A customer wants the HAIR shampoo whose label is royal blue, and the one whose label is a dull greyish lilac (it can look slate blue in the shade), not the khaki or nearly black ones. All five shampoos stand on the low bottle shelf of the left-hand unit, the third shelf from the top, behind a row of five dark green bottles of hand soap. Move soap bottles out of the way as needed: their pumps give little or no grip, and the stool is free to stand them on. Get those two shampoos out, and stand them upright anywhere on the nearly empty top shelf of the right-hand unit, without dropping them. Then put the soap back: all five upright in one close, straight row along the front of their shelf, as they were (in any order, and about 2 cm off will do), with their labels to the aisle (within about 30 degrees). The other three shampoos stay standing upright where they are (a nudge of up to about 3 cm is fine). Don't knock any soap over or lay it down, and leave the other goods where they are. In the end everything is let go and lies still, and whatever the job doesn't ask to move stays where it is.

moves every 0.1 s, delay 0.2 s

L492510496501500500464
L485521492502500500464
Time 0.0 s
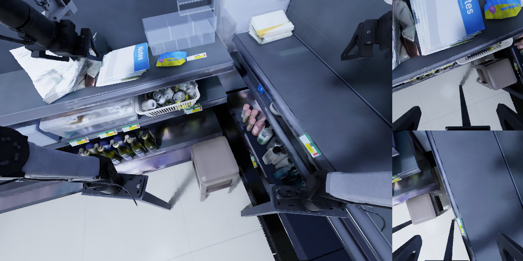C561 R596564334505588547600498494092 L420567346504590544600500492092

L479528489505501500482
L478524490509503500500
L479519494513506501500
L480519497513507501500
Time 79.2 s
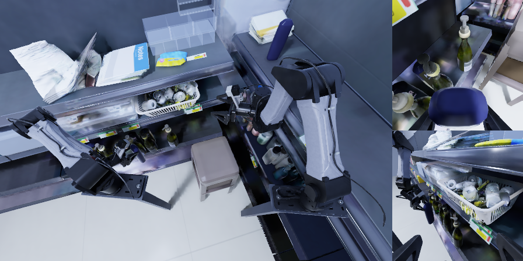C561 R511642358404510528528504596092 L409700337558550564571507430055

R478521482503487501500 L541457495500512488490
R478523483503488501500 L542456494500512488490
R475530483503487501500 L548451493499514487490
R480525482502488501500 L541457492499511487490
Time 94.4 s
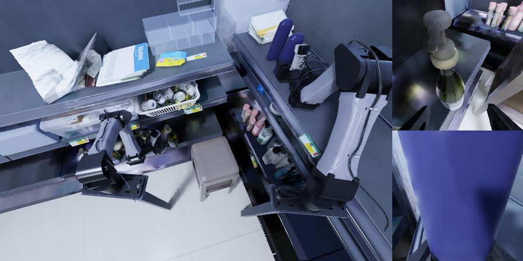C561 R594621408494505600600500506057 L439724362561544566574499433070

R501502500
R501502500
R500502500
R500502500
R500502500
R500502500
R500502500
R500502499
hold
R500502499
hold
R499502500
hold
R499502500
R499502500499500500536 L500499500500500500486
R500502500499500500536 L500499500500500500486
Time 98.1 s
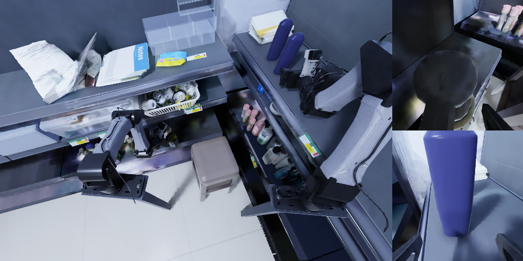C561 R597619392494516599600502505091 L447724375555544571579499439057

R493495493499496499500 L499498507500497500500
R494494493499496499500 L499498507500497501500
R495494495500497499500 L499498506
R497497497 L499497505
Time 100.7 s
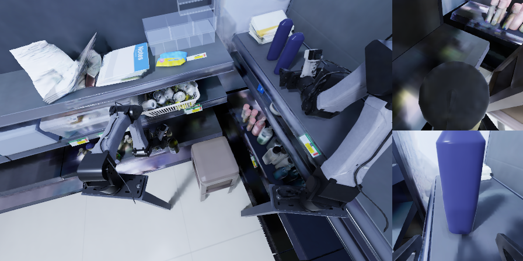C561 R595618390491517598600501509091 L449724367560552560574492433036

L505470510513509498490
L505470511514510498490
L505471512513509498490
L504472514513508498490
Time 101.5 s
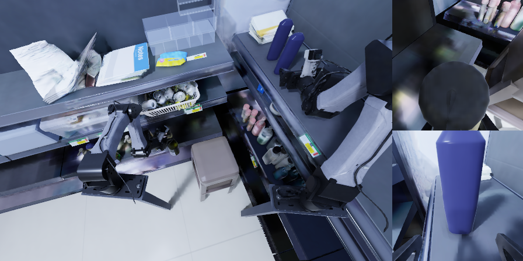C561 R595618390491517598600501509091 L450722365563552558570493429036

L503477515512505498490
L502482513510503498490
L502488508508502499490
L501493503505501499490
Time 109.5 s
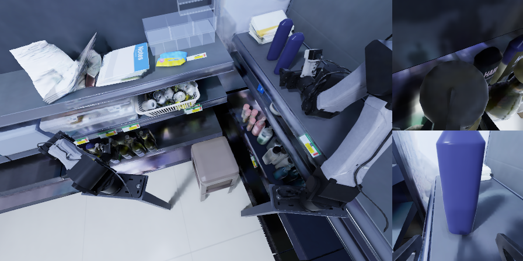C561 R595618390491516598600501509091 L366726355516542589599498483058

L498498467
L496500458499498504500
L497501464499499504500
L500501469499501505500
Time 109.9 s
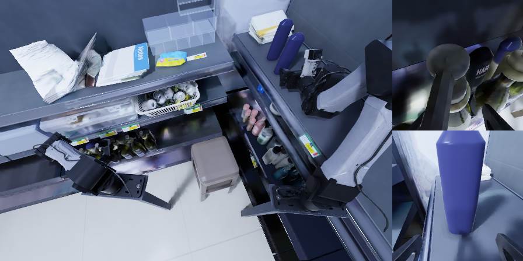C561 R595618390491516598600501509091 L366724346516541590599496485058

L502501473499502505500
L502501474499501505500
L502502475498500504500
L503503480498501503500
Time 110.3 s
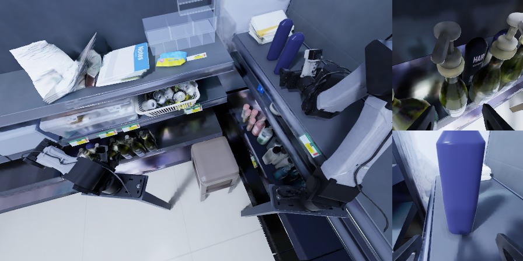C561 R595618390491516598600501509091 L365724339515541590599498485058

L504503484498501503500
L503502486498501503500
L502502486498500503500
L501502485
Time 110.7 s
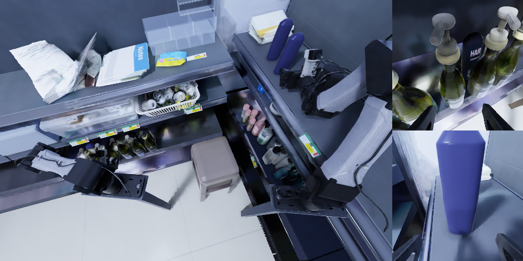C561 R595618390491516598600501509091 L366724336516541590599498484058

L502502485
L503502485
L503502489
L503502492
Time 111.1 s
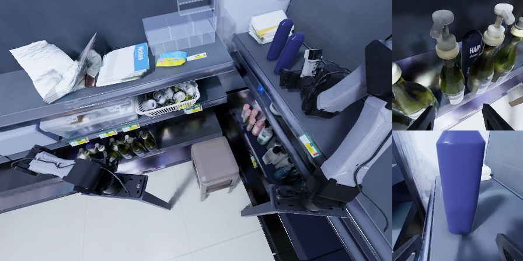C561 R595618390491516598600501509091 L366724333515541590599499484058

L502502494
L502502494
L501502494
L501502495
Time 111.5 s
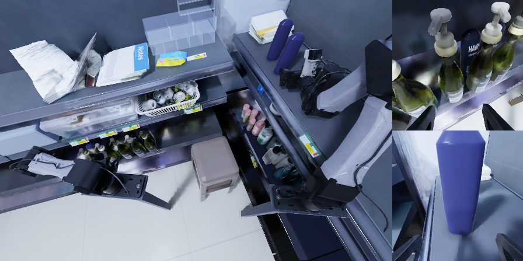C561 R595618390491516598600501509091 L366724332515542590599499484058

L500502496
L500502498
L500502499
L499502499
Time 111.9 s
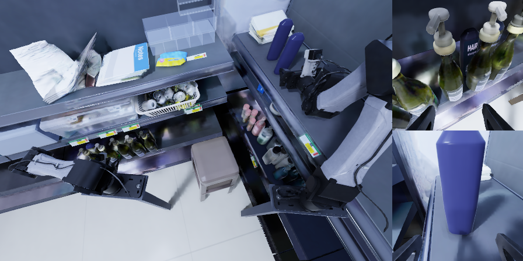C561 R595618390491516598600501509091 L367724331515542590599500484058

L499502499
L499502499
hold
hold
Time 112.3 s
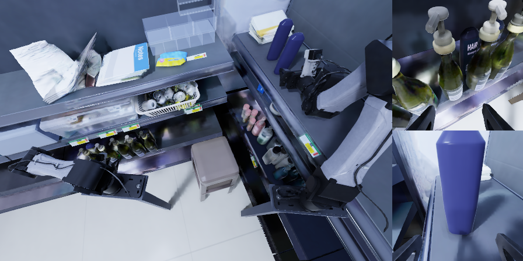C561 R595618390491516598600501509091 L367725331515543589599500484058

hold
hold
hold
hold
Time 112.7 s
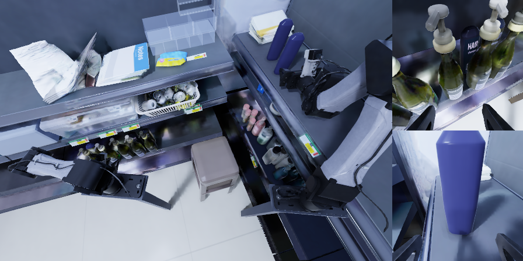C561 R595618390491516598600501509091 L367725331514543589599500484058

hold
hold
hold
hold
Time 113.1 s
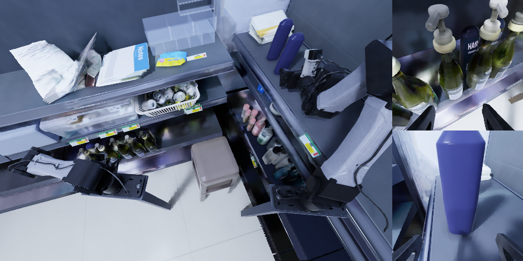C561 R595618390491516598600501509091 L367725331514543589599500484058

hold
hold
hold
hold
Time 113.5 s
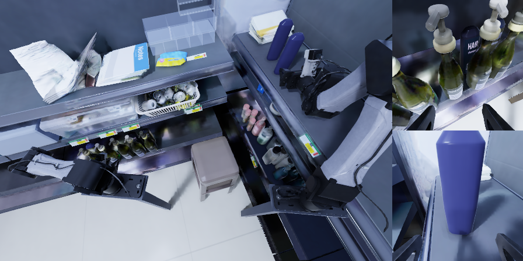C561 R595618390491516598600501509091 L367725331514543589599500484058

done
